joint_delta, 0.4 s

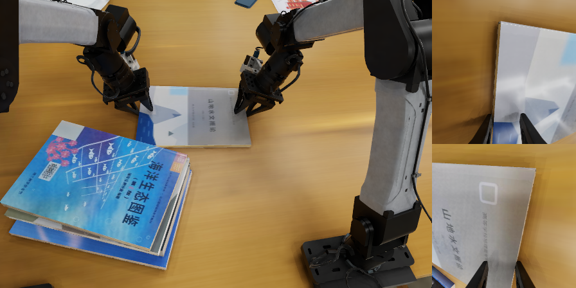R joints 9 120 79 -45 -23 13, 377 -185 20, 1 39 -92, -6 -92 -39, 32. L joints -25 132 99 -47 18 -26, 408 57 19, 2 -36 -93, -3 -93 36, 33. Camera -112 28 567, 58 -18 -80, -18 -98 9

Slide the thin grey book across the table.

R531509520524454517499 L506476467500536519499
